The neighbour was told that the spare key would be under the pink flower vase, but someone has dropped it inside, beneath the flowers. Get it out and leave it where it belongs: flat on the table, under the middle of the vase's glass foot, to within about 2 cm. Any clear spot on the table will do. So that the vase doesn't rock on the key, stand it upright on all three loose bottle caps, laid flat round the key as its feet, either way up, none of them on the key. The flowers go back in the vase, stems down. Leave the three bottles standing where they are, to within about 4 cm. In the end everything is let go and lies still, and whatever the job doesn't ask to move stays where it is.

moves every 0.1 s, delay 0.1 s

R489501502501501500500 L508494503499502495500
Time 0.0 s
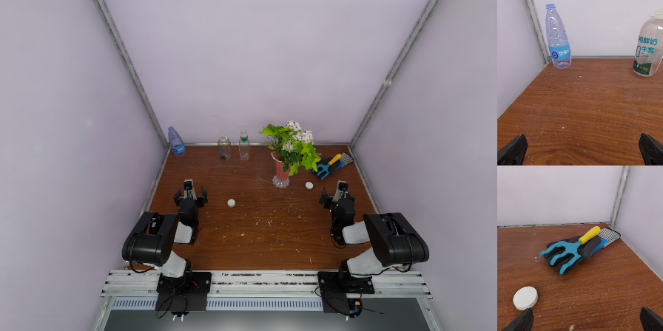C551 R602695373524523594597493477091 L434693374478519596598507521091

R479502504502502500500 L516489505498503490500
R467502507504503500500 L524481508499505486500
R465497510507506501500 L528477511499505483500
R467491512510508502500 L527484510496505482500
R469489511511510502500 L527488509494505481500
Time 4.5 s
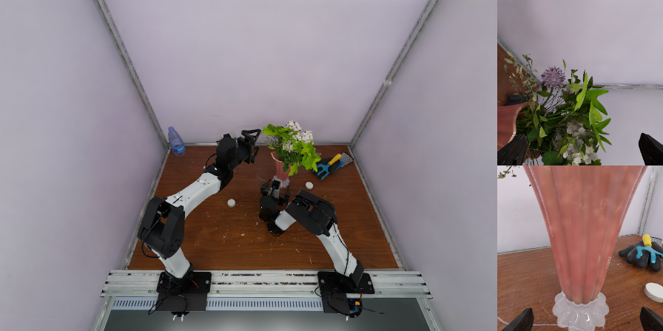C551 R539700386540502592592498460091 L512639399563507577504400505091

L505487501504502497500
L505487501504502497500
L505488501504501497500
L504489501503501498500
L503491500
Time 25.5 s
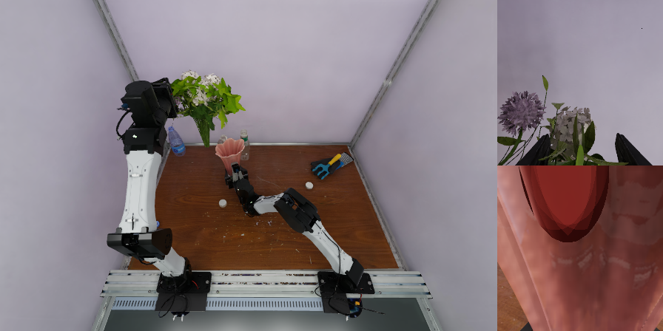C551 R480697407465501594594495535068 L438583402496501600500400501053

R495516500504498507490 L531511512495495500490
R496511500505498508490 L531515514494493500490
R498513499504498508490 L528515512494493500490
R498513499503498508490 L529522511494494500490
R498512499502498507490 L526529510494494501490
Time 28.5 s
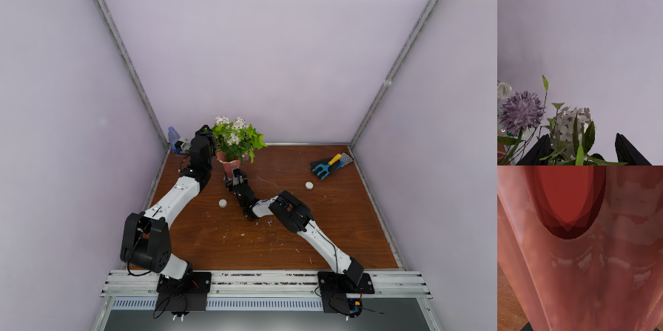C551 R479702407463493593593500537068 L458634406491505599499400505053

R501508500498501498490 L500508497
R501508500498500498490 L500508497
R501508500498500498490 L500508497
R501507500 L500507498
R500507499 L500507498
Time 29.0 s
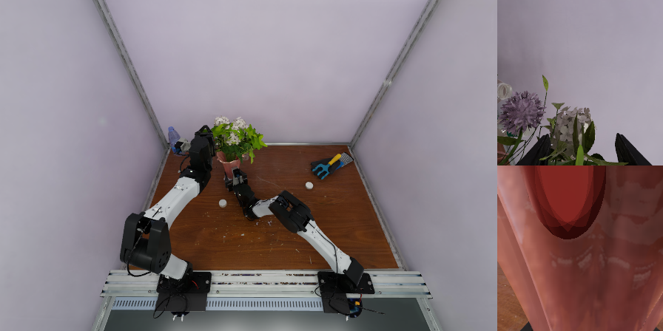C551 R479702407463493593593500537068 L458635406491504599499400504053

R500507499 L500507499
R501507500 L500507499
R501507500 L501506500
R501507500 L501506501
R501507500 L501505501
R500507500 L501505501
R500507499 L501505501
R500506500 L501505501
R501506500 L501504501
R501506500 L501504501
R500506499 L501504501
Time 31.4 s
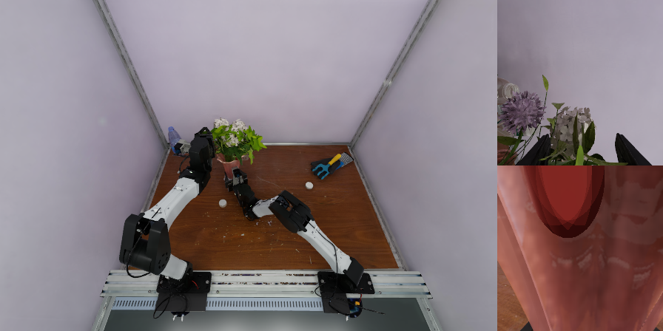C551 R479702407463493592593500537068 L457636405490507599499400507053

R501504500 L500498501
R501504501 L501498501
R501504500 L501496501501500501515
R501504500 L501494500501500501515
R501504500 L500494500501500501537
R501504501 L498490501503499500524
R502504501 L496487501505498500512
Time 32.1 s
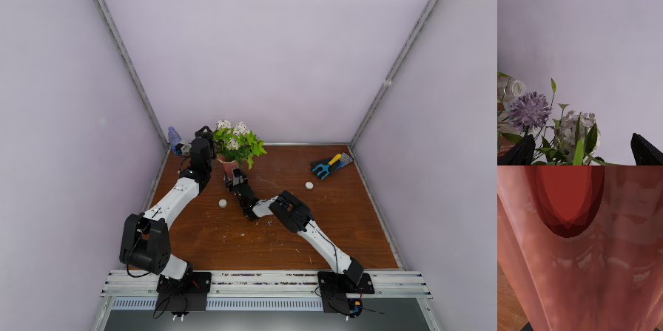C551 R479702407462493592593500538068 L458638405492510599500401510084

R501504500 L496490500504497500500
R501504500 L496490500504497500500
R501504500 L496490500504497500500
R502504501 L496490492504497500500
R502504501 L497490484503497500500
R502504501 L499491470503498500500
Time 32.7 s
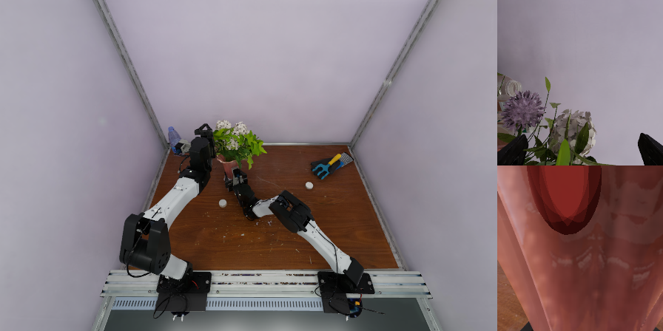C551 R479702407462493592593499538068 L458637405492509599500400509090

R501504500 L501491456
R501504500 L501491450
R501504500 L499492464
R502504501 L498497466
R502504501 L498504464498497501500
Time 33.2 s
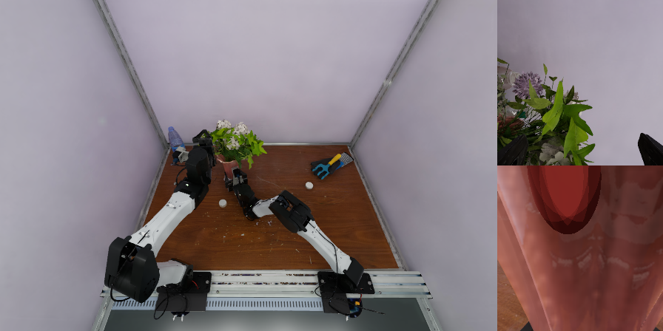C551 R479702407462493592593499538068 L460632391493504600499400504090

R502504501 L500508455497498501500
R501504500 L498503464
R501504500 L496502464498497500500
R501504500 L496507463497497501500
R502504501 L498512457496498502500
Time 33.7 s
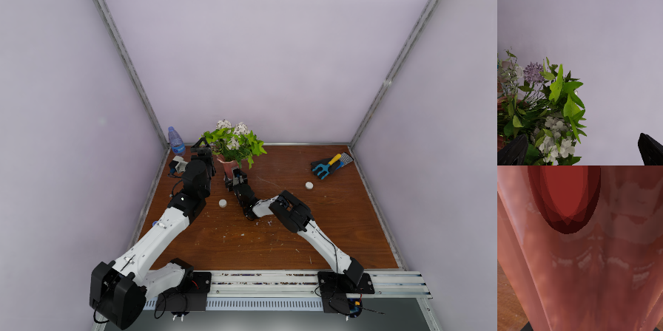C551 R479702407462493592593499538068 L461631377493504600499400504090

R502504501 L487519460493500506495
R502504501 L477527466489502510495
R501504500 L471539475485504514490
R501504500 L472547482482508517493
R501504500 L484543489484509514500
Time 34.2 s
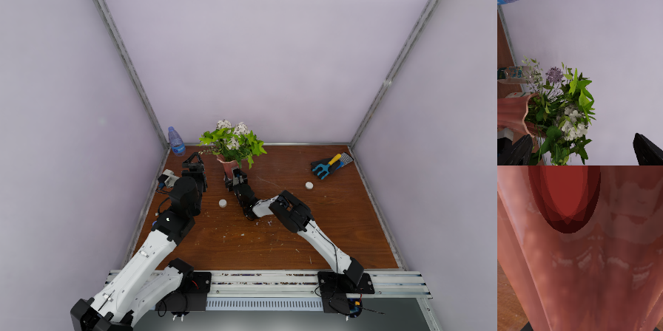C551 R479702407462493592593499538068 L454635363493509599507401509080

R502504501499501499523 L488544489483512515493
R502504501499501499523 L488543486483514515493
R502503501500501499520 L489537488486511513500
R502479493505501505500 L489539486485512513494
R503463486507501508500 L489539484485514514494
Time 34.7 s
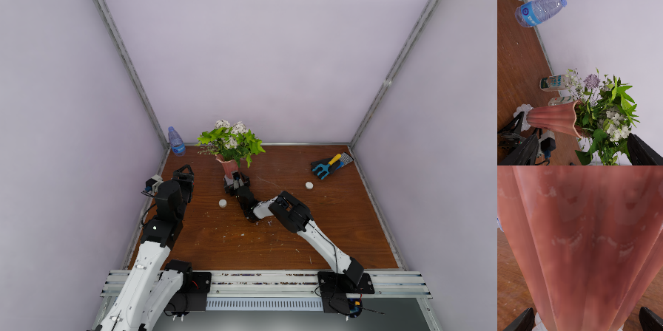C551 R480713406462505592592494538090 L444647360497525597525406525071

R505462486507501507500 L489533486487512511500
R506460476505500505500 L491534486487513511494
R506457468505500505500 L494534487487514511494
R507455464504500505500 L491534486487513511500
R506452462505500506500 L490535486487513511495
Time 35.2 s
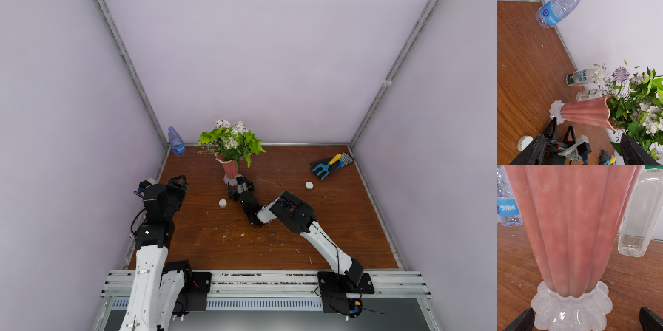C551 R485714397464510593593495537090 L436656355500538592541416535061

R508450463505500507500 L491536486486513511495
R509447465506501508500 L490536486486513511500
R507445467504501508500 L487538484486514512500
R504444469502501508500 L484539483485515514500
R500445479503501509500 L490532486488513511500
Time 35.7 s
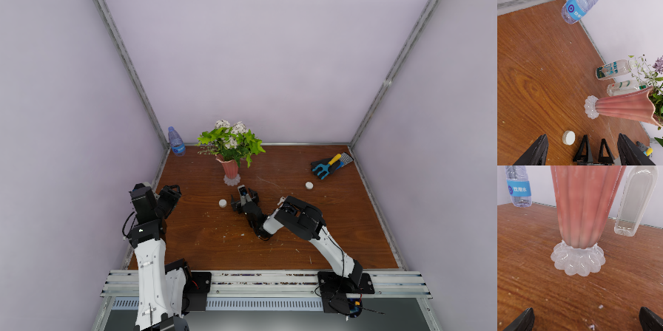C551 R491714380463520591592491539090 L427667351501553585556430544057

R491451488498500507489 L491532485488514511495
R486461494493499504489 L488532484488514512495
R487467497493499503494 L488527486490511510500
R481466497492497503491 L488529486489512511500
R476466495490496502491 L486531485488513513500
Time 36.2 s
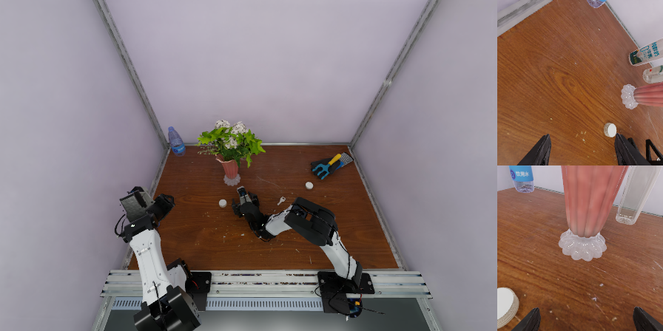C551 R491711374465534587591490540077 L419678347501567574570447547052

R476465496492496503495 L488525486490511511500
R475464494491495503493 L485527485489511511500
R475466493489495502493 L482531483488511513500
R477466495491496503500 L484527485489509511500
R475465494490495502495 L483529484488509512500
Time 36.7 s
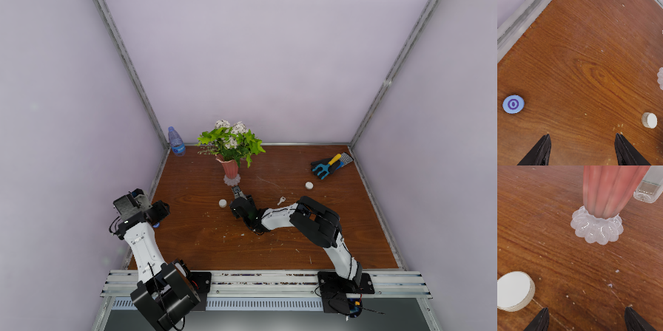C551 R487713371467554578589490545064 L411688343499576564582464544052

R475466493488495501495 L479531483487510514500
R476465495491495503500 L482528485489507511500
R476468494491495503500 L481528485489508512500
R479476493490495501500 L481525486490508512500
R478477494490495500500 L480525486490507512500
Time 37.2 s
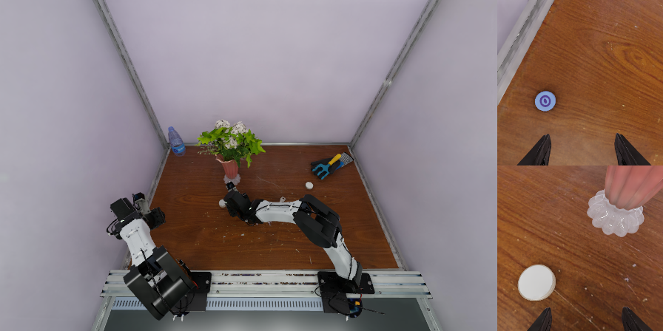C551 R483712368469570565586492550060 L404697339494584554590482538052

R479479497494496502500 L486520489492505509500
R482487495492496500500 L489516490494504508500
R483492494491496499500 L489514491495504507500
R480490496492496500500 L490515491494503506500
R480486497493496501500 L492514491494502505500
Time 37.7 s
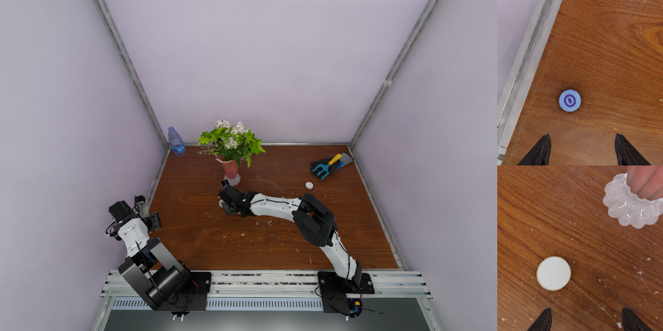C551 R480711365473580553584494553060 L398703336488587547594495533052

R483484499497497503500 L496511492496501503500
R483484499496497503500 L498508493
R482485499495497502500 L500506494
R478485500494496502500 L501506495
R479486499493496501500 L502506495
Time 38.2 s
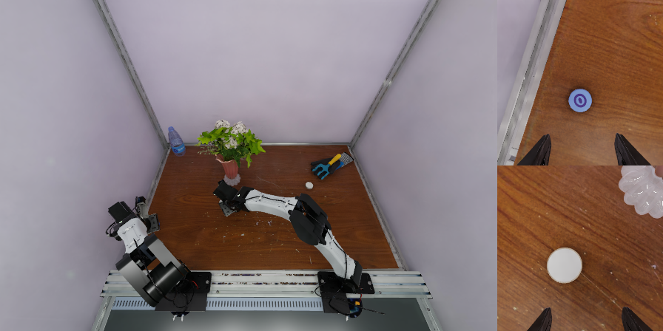C551 R478712363476587542583495556060 L396705335485588545595501530052

R483487499495497501500 L503506495
R487487500498498503500 L503505495
R490487501500498504500 L502503496
R489485504502498505500
R486484506503498507500
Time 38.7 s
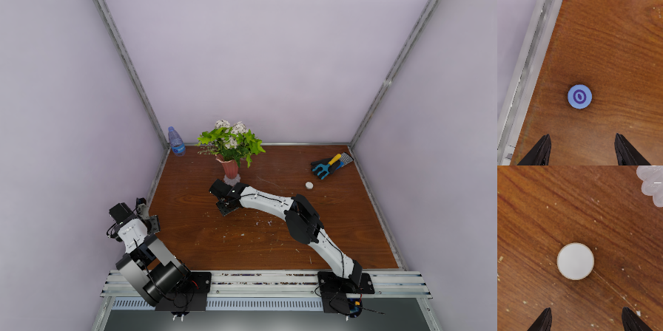C551 R477712361480592534582496557060 L396707334486589543595500531052

R485483508504499507500
R485483508505499507500
R487485508504499506500
R491491505503499504500
R495495503502499503500
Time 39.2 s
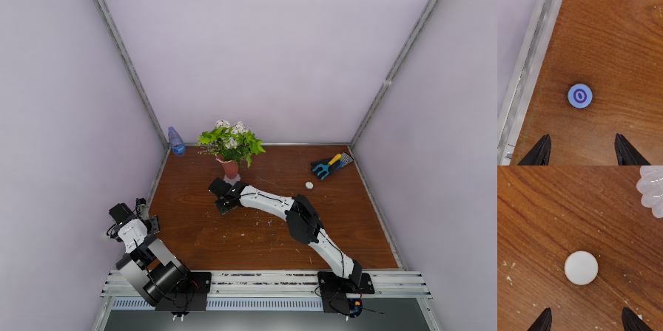C551 R474709362476590536582499558060 L396707334486589543595500531052

R498498501
hold
R502501499
R503501498
R503501498
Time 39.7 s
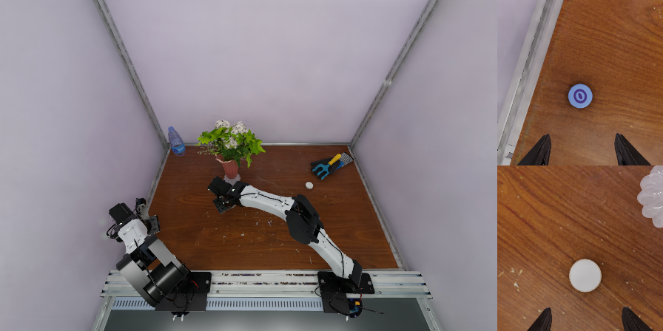C551 R472708363473589537581500558060 L396706334485589544595500531052

R503499499
R502498499
R500496500
R500495500
R499494501
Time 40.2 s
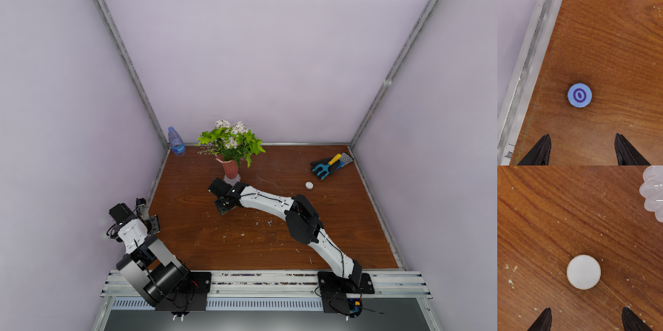C551 R473710362475590536581499558060 L396706334486589543595500531052

R499494500
R496501504
R494507508
R490517513
R486527517
R488537516
R494544513498500497500
R498540508498500496500
R497530506
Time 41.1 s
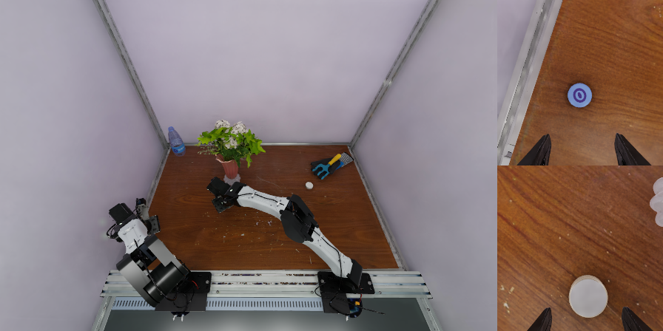C551 R469715366473589537581500559060 L396706334486589543595500531052

R496524505
R496524506
R497524505
R499524504
R500521503
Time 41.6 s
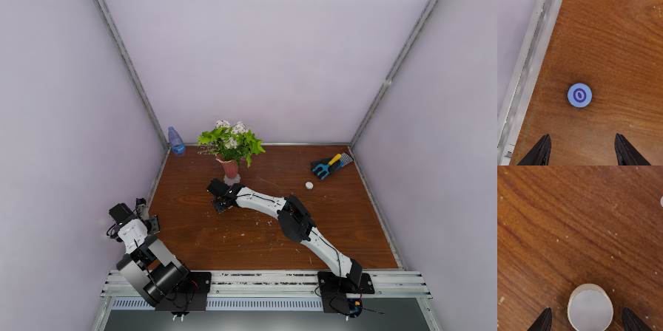C551 R468718367473589537581500559060 L396706334486589543595500531052

R500519503
R500519503499501498468
R500520503499501498468
R501518502499501498484
R502515501499501498491
